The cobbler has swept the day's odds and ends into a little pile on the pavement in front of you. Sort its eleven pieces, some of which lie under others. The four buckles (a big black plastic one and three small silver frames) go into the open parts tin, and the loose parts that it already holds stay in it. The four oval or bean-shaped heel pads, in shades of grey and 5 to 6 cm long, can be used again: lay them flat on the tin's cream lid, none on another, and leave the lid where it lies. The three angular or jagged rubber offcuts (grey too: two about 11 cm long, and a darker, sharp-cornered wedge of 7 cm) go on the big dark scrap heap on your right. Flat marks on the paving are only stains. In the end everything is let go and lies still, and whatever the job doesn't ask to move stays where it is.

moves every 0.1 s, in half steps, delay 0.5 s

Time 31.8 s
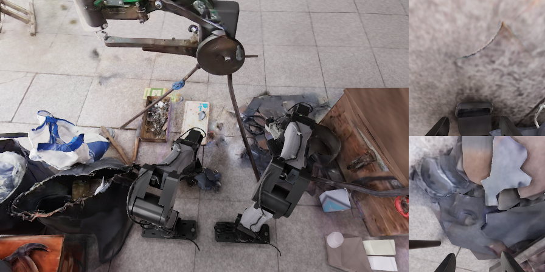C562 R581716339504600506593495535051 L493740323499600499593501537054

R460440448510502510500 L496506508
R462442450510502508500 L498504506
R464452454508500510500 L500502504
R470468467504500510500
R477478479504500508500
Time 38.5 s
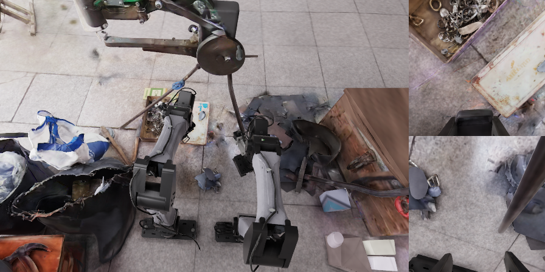C562 R546709322498599513592496538054 L482713360486594531573489568035

R454544498492512496500 L442550541512500507490
R448544498492512496500 L440552543514502507490
R440550497490510494500 L432558541514500507490
R452542496490508494500 L446552537512502505490
R464538500494510496500 L462548536512504503490
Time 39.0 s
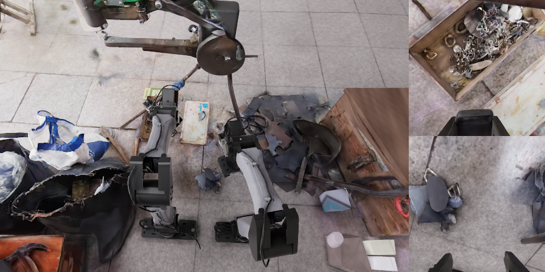C562 R533715322499600508593498537054 L468715367480591537568485572035

R470532501496510498500 L474546533512506501490
R468530501498508498500 L475550529510504500490
R470530499 L479550525508504500490
R474526499498504498500 L483546523508504500490
R484520499 L491538520508504500490
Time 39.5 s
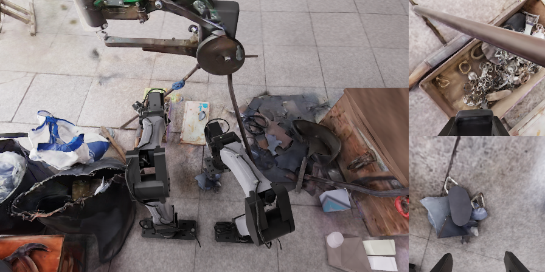C562 R523722323500600502594499534054 L456721371475588540566486573035

R490522496 L495538518508504498490
R490522496 L499538516508504498490
R490526494 L499542516506504498490
R492528492 L499546514506504498490
R495526488 L499540514506502498490
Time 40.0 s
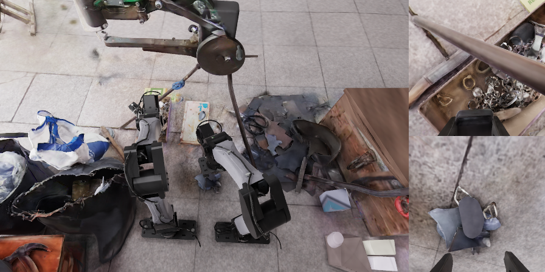C562 R518726323500600501595499531054 L450726373474587542567485573035

R499524486494500496500 L501534512506502498490
R499522484494500496500 L503528512506502498490
R501520484494500496500 L503524512506502498514
R501518484494500496500 L502524510504502496512
R501518484494498496500 L502524510504502496511
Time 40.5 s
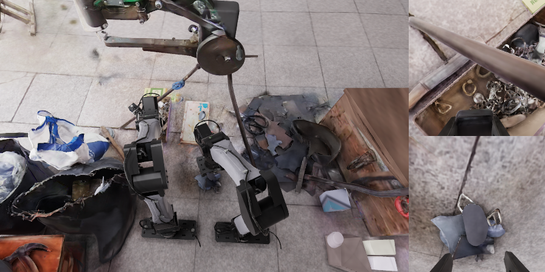C562 R516728325500600502595500530054 L449729374473586543567485572035

R501516486 L502522508
R502510492 L500516510
R500504496 L502516510
L502516508
L502514508
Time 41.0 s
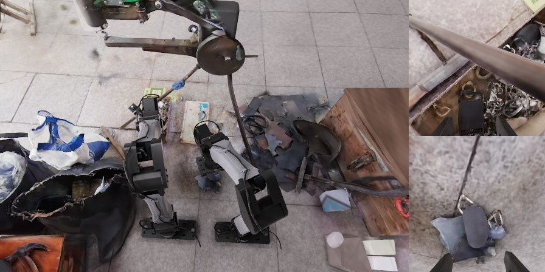C562 R516729324500600501595500530054 L449730374474586544567484572046

L500506506
L498500506
L498498504
hold
hold
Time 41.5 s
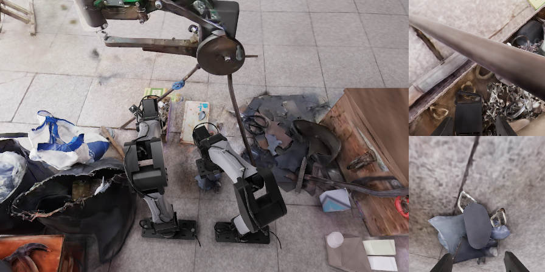C562 R516730323501600499595499531054 L449732374475586544567483572046

hold
hold
R502502502500508504500 L502490496
R502502502500516506500 L502478496
R502504506500528510500 L505460480494510500500
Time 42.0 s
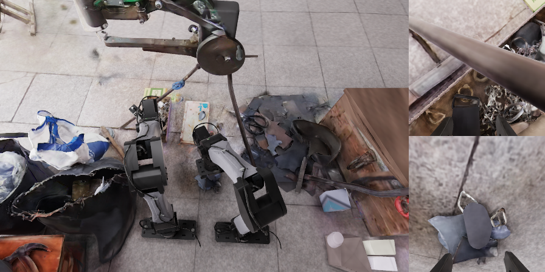C562 R516730323501600499595499530054 L449732375475585546568481571046

R502502510501536512500 L508440464488516501500
R501510512499540516500 L511434443482528501500
R499520512499540516500 L513430431482536501500
R494530510501528514500 L515440425480542499505
R490536508500518510500 L518456419476546499505
R490530510502510508500 L522464415470548497507
R491522512504508508500 L526464411468550498500
R491512514504504508500 L526452411468548496507
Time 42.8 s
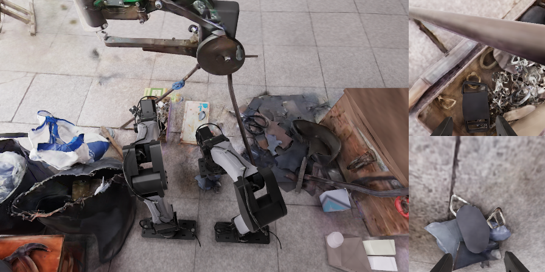C562 R517733323498600498599502515054 L450730370479589541573486567046

R493508512502504506500 L522434417472548495505
R494504510502502506500 L520414423474548497500
R494502508 L522404421474548497500
R496500506 L521422435480536497500
R496500506 L524430423478536495500
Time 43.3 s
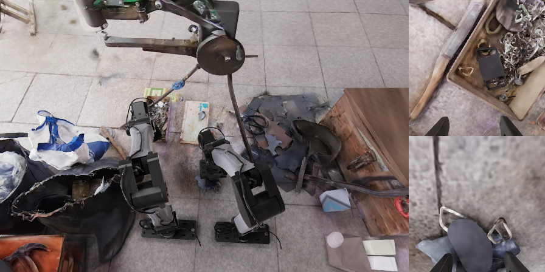C562 R517739323495600498600505506054 L451725357488594531588495547055

R496500506 L526434411474536495500
R496500506 L525440425480528495500
R494500506 L523444433486524497500
R496500506 L523456435488520497500
R496500506 L520462447490516496500
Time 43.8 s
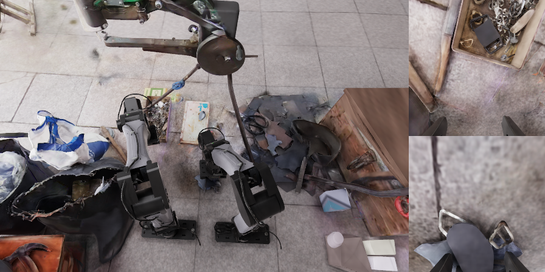C562 R517740323495600498600505506054 L452714347495598520597500524058

R496500506 L516466461494510496500
R496500506502500502460 L513472471496504496500
R496500506502500502460 L511472475
R496500502502500500465 L509472480
R502500498500500498467 L511472479
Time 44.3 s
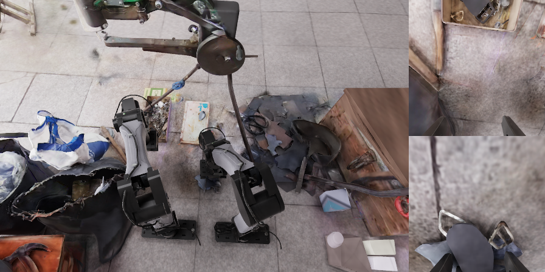C562 R517740323494600497600506505054 L454709338498599510600501508058

R504500494498500496467 L509474484
R504498494496500496467 L507480488
R504498494 L506492490
R502498498 L504500494
R504498496
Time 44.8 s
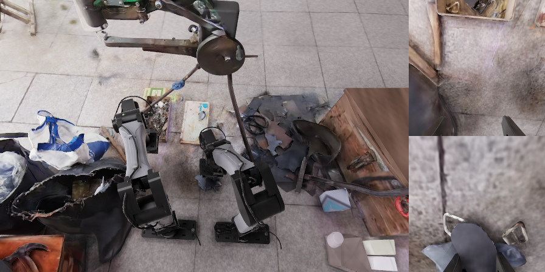C562 R515740324491600500600509505034 L455708335499600508600500505058

R504498498
R504490498
R504480498
R502464498
R500450500
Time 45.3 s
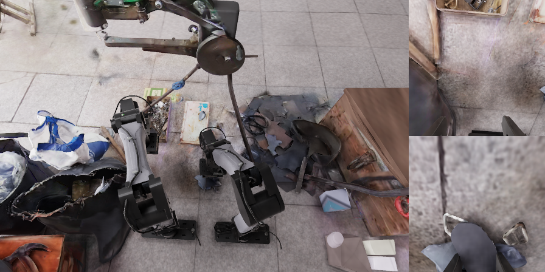C562 R515740324491600500600509505034 L456705333500600508600499505058

R500444500
R502442500
R502446498
R502452498
R502458498
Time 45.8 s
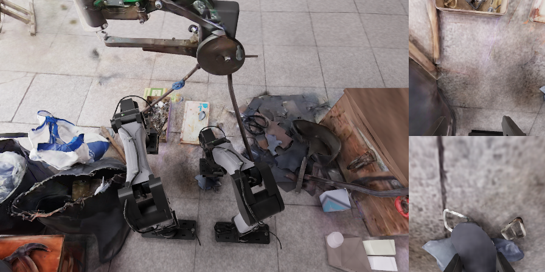C562 R516738324492600497600508504034 L456705333500600508600499505058

R502464498
R500466500
R500464502506500502490
R500462504508500502490
R500462504508500502490
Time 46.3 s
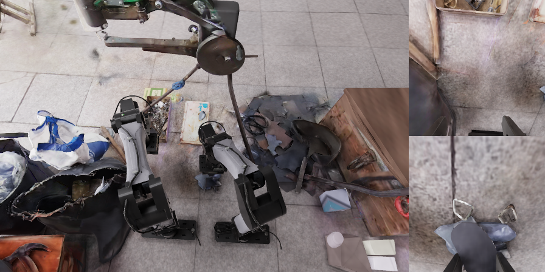C562 R516731324493600496600507504034 L456705333500600508600499505058

R500468504506500502490
R500474502506500502490
R500480502506500502490
R500480502506500502490
R500480504506500502490
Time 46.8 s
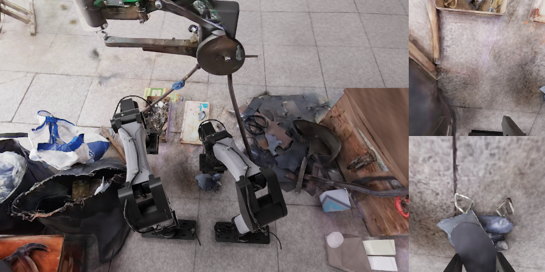C562 R516728324493600496600507504034 L456705333500600508600499505058

R500480504506500502490
R500482504506500502490
R500488504
R500496502
hold
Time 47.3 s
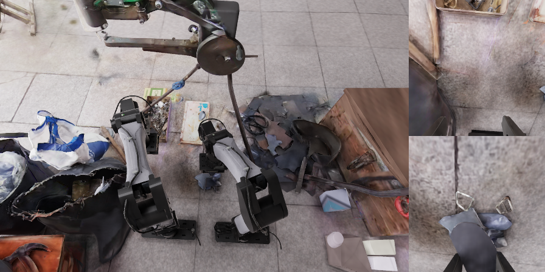C562 R516727324493600496600507504034 L456705333500600508600499505058

hold
hold
R497500514504502500490
R491500526506504498490
R483502555514506495490
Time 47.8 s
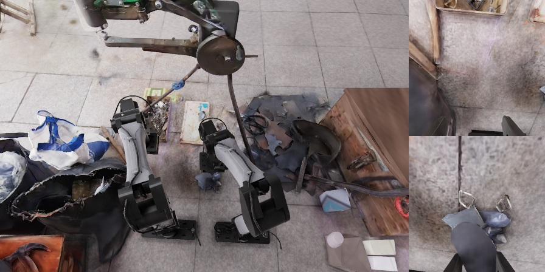C562 R516725324492600498600508504034 L456705333500600508600499505058

R474510575518510491490
R477518567516508491490
R475528575520512491490
R474532583526514491490
R468538596530516491490
R472532581528514493490
R472522587528514495490
R471514597528514495490
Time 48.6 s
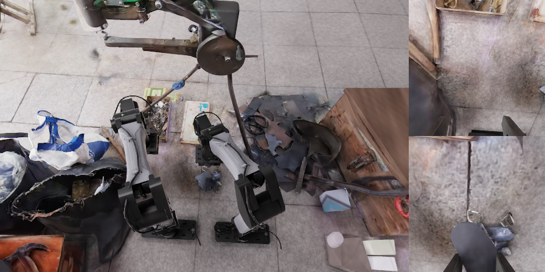C562 R512724332495600504600505501034 L456705333500600508600499505058

R465514612530514493490
R474516589526512493490
R476516583524510493490
R478512587522512493490
R471510605524512493490
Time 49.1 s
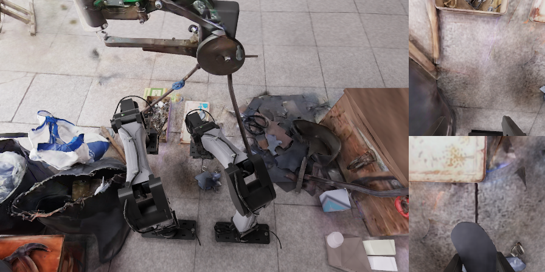C562 R508728344500599516600501495034 L456705333500600508600499505058

R476512585520510493490
R478516581520508493490
R478520583520508493490
R474522595520508493490
R480524581518508493490
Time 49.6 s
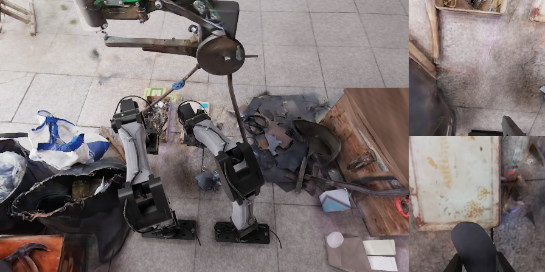C562 R503728359505596527599499488034 L456705333500600508600499505058

R485530567516508493490
R489536555514506493490
R488538553514506493490
R488540549512504495490
R488534545512504495490
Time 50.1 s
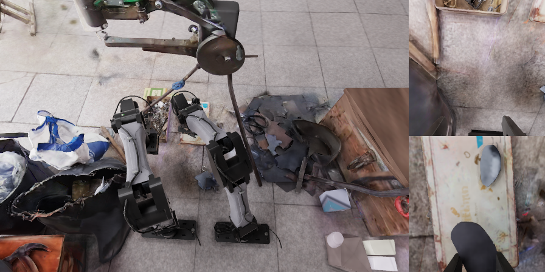C562 R498729374508593536599497484034 L456705333500600508600499505058

R490528539512504497490
R494528532510504498490
R495532526510502498490
R495536524508502498490
R495540524508502498490
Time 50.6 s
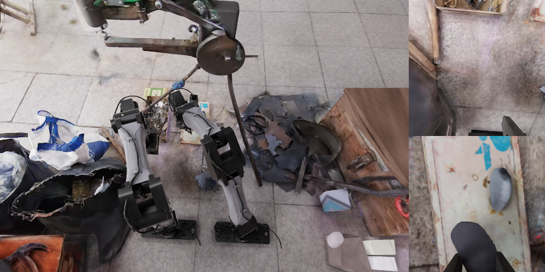C562 R496733381511591539598496482034 L456705333500600508600499505058

R497540520506502496490
R497536518506502496490
R499530516506502496490
R499524516508502498514
R497522516508502498509
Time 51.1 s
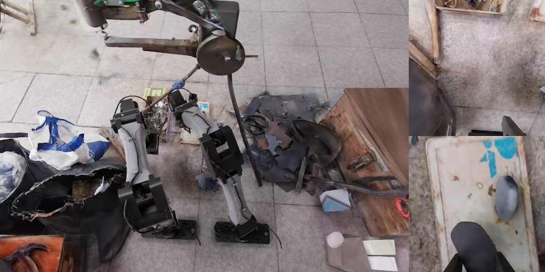C562 R495734384511590541598496481034 L456705333500600508600499505058

R499524514506502498508
R500524510
R500524506
R500524506
R500520504
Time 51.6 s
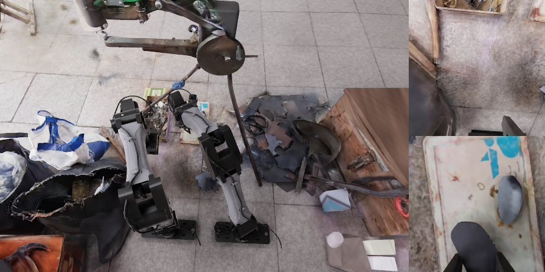C562 R495735385512590542598496481039 L456705333500600508600499505058

R500512502
R500506500
hold
R502504496
R502506494
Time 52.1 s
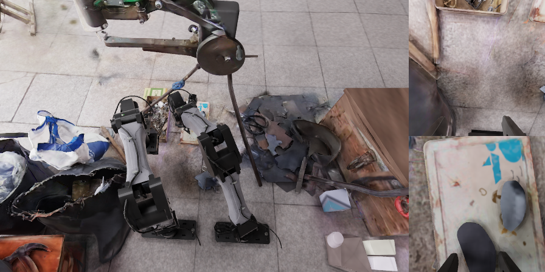C562 R495737386512589543598496480043 L456705333500600508600499505058

R502504496
hold
R502490494
R502478492
R508460468496496500500
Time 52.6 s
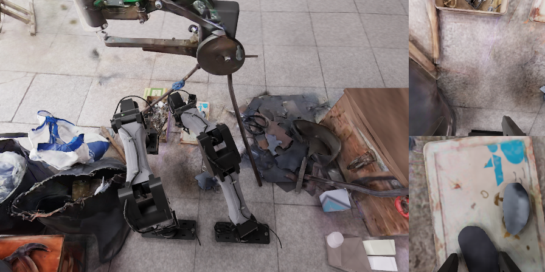C562 R495738387513589544598496480043 L456705333500600508600499505058

R513444445494494500500
R520438419490492500511
R520432411490490504511
R518432409490488506506
R507446436492490508500
R505458432490488508520
R506468422486488509520
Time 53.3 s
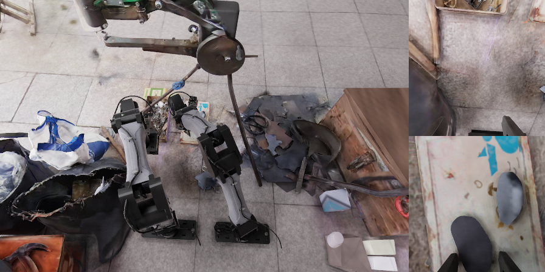C562 R497738382514590542598494480045 L456705333500600508600499505058

R513472403484486511511
R503464430490486510500
R505466430489486513500
R506474422484484511500
R514480405480482511500
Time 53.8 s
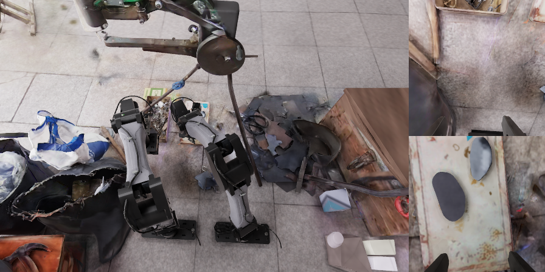C562 R501732368513592538598493483068 L456705333500600508600499505058

R505476428486484511500
R505478426484482511500
R508484418480482509500
R517490401474480509500
R512486421478482509500
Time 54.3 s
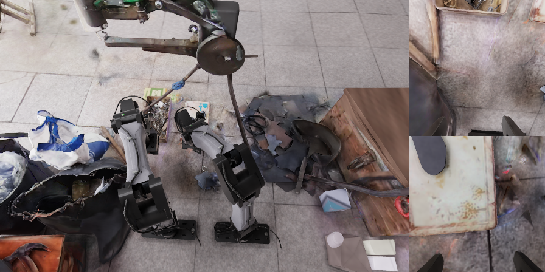C562 R505731354510594532599494487073 L456705333500600508600499505058

R516482421474480509500
R524482417468478507500
R530484407464478508500
R532482408468480507500
R530482416472484507500
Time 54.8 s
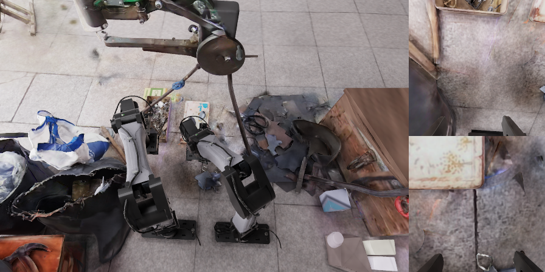C562 R508731341507597523600495494073 L456705333500600508600499505058

R523480427478486507500
R519480437480488507500
R515482445482488507500
R514482449484490507500
R510484457486492509500
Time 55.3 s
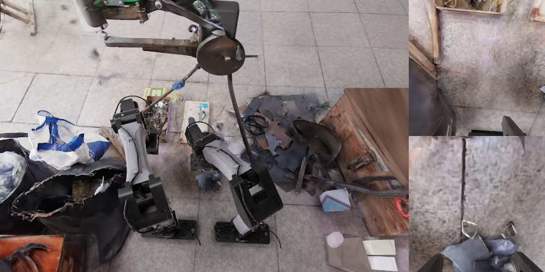C562 R513731329505599511600494504073 L456705333500600508600499505058

R508486462488494509500
R506490464490494508500
R506494464490494508500
R506496464490494508500
R503492470492496508500
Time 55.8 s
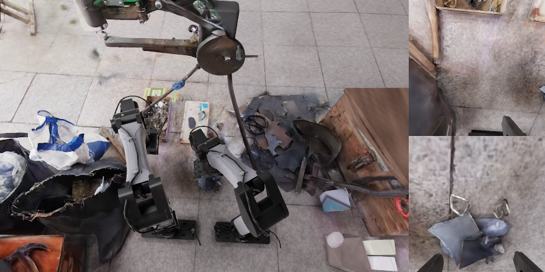C562 R516730322505600505599494509073 L456705333500600508600499505058

R499488478492496510500
R497484484494496510500
R495484484494496510500
R495484484494498510500
R495484484494498510500
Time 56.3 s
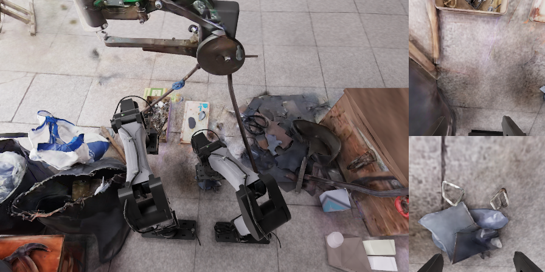C562 R518732319506600502599494511073 L456705333500600508600499505058

R497486486494498508500
R501492486496498504500
R502496490
R502498494
hold
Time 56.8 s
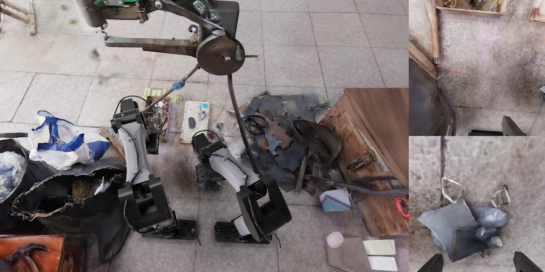C562 R518732318504600501599496511073 L456705333500600508600499505058

hold
hold
hold
R504504500498500508500
R508508500499502514500
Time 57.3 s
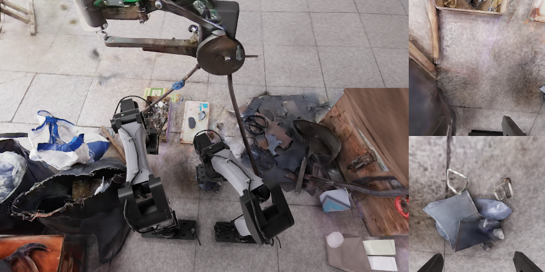C562 R517730316501600500599499512073 L456705333500600508600499505059

R508522500499502522506
R500532504501500528506
R488540511503498524500
R479540519507496518500
R475532523509496514500
R479530523508496510500
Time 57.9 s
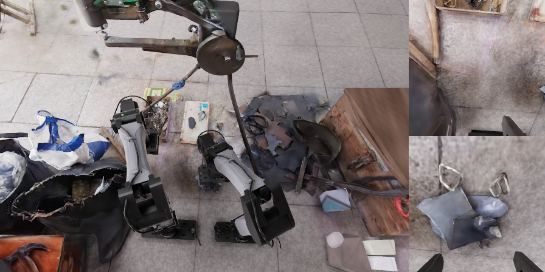C562 R520731315499600497599502510075 L456705333500600508600499505059

R483524519506498506500
R485520517506498504500
R487514515
R489512513
R491510512
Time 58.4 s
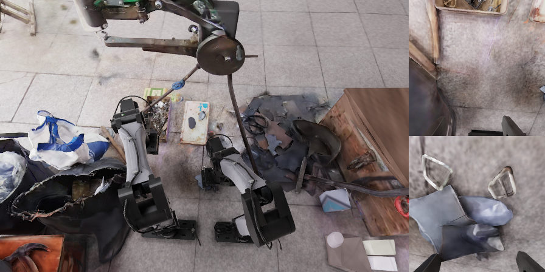C562 R520737314489599496599511509079 L456705333500600508600499505059

R490510510
R490510510
R492508508
R494504506
R496502502
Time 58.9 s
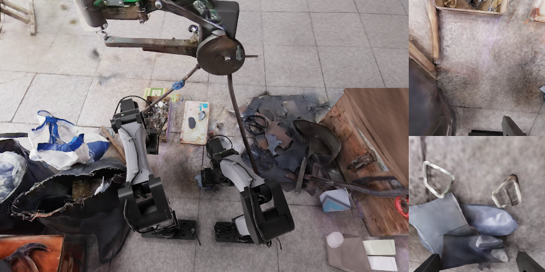C562 R520739315488599497599512510079 L456705333500600508600499505059

R498502500498500502460
R498502498498500502460
R500500498498500500460
R500500498500500500460
R500500500500500500460
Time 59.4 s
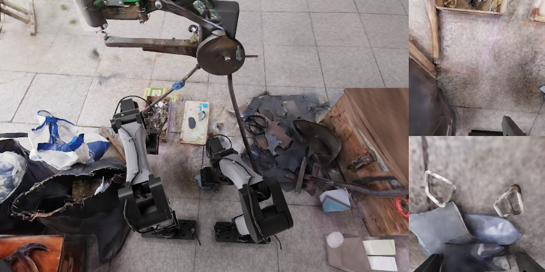C562 R519740316488599499599512510079 L456705333500600508600499505059

R500490498
R500482498
R500466500
R500450498
R500426500
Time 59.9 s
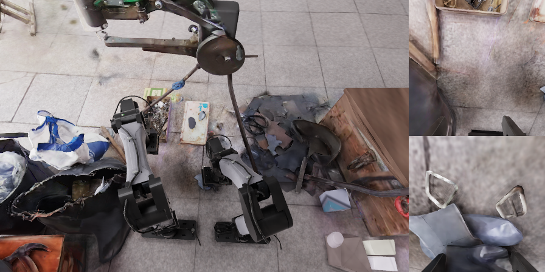C562 R519740316487599498599513510067 L456705333500600508600499505059

R500410502
R502420498
R504436490
R505460484
R505472486
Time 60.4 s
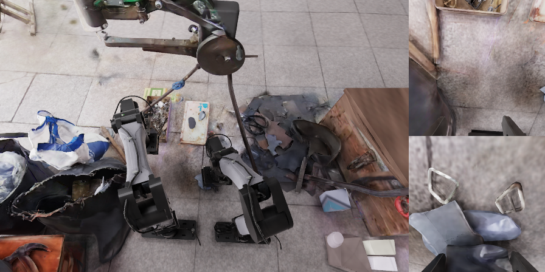C562 R519738316487599498599513510067 L456705333500600508600499505059

R502476492
R500476498
R500476500
R500476502
R498480502
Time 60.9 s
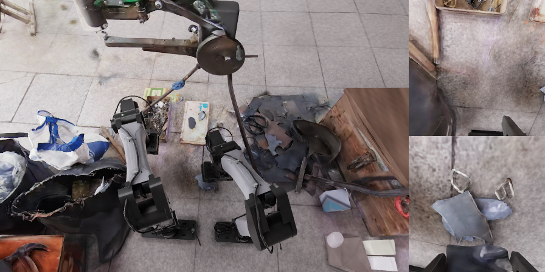C562 R519728317487599498599513510067 L456705333500600508600499505059

R500488500
R500496498
hold
hold
hold
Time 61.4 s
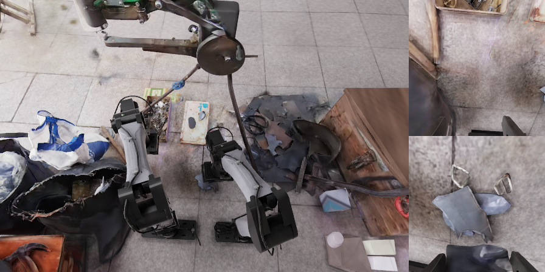C562 R519726316487599498599513510067 L456705333500600508600499505059

hold
R506490506502500500490
R514480507506500498490
R537458510510502498490
R557444511512502495490
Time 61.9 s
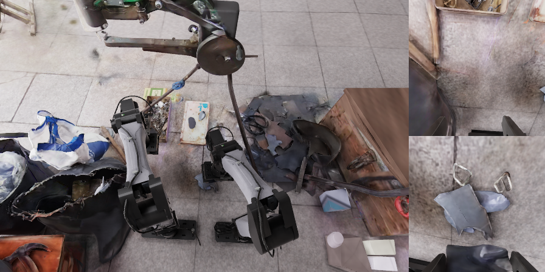C562 R519725316487599498599513510067 L456705333500600508600499505059

R579444510512502495490
R588452506508498494490
R590462500504496492490
R566476495500492492490
R566480497500490494490
R574482499500492494490
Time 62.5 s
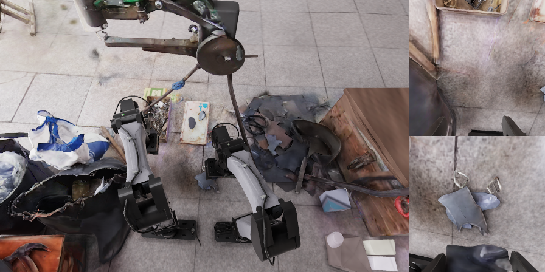C562 R523718318485599504599514508067 L456705333500600508600499505059

R588476506502496496490
R564482503500492496490
R562490505498490498490
R568500507494492500490
R587502514492498500490
